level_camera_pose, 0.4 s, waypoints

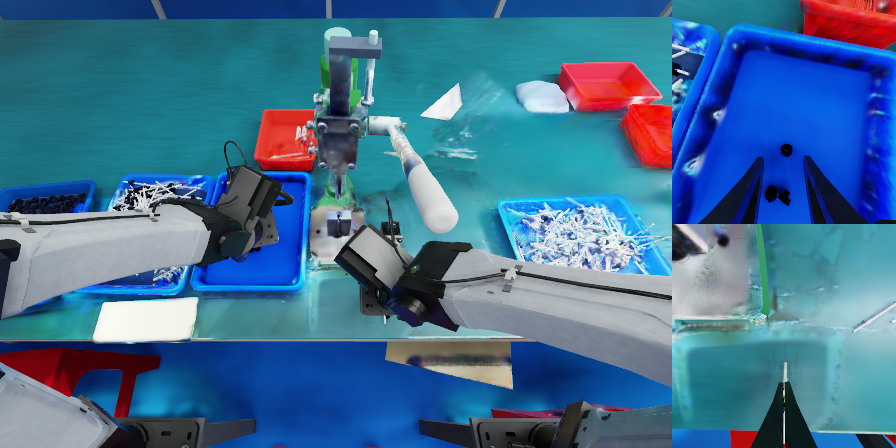R 85 549 183, -2 95 32, 100 2 1, 3. L -170 546 319, -12 82 56, 97 0 22, 42. Camera 580, 0 86 51, 100 0 0
R521637296498595532600502501003 L458636330488582556597500522042

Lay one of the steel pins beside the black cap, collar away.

R519634298497593536600504499000 L458635332489581557598498522043
